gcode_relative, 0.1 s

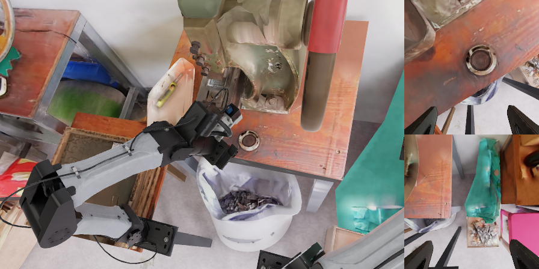R 276 -391 320, 46 -2 -89, -2 -100 1, 92. L 280 25 88, 34 -23 -91, -54 -84 1, 83. Camera 43 -188 870, 29 32 -90, 25 -93 -25

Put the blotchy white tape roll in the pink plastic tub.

T2 G91 G1 X0.7 Y-6.4 Z-5.1 A0.0 B0.0 C0.0 S83.7
